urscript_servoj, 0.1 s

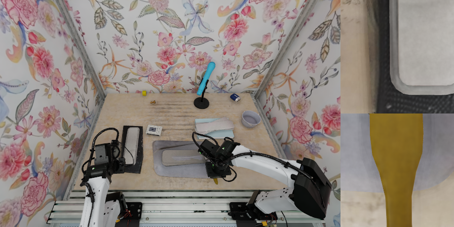R joints 49 81 52 -63 1 45, 141 -142 73, -1 -3 -100, 7 -100 3, 17. L joints 12 41 30 -49 5 9, 191 328 93, 49 2 -87, 2 -100 0, 39. Camera -124 67 863, 64 1 -77, 0 -100 -1
servoj([0.8603, 1.4124, 0.9087, -1.0978, 0.0089, 0.7916]) # right
rq_move(208) # right
servoj([0.2096, 0.7227, 0.5181, -0.8590, 0.0895, 0.1591]) # left
rq_move(147) # left

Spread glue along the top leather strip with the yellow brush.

servoj([0.8336, 1.2232, 0.8818, -1.1343, 0.0928, 0.7413]) # right
rq_move(221) # right
rq_move(148) # left
